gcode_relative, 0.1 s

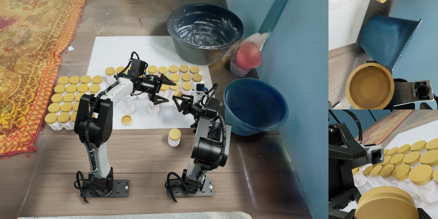R 367 -138 172, 72 69 -6, 57 -63 -53, 56. L 378 -97 193, 1 -93 -37, 38 -34 86, 85. Camera -182 -46 891, 55 -3 -83, -1 -100 3

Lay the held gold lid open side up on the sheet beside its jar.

T1 G91 G1 X0.0 Y0.0 Z0.0 A0.0 B0.0 C0.0 S15.0
T2 G91 G1 X-0.7 Y-5.6 Z-2.6 A0.0 B0.3 C-0.2 S86.3
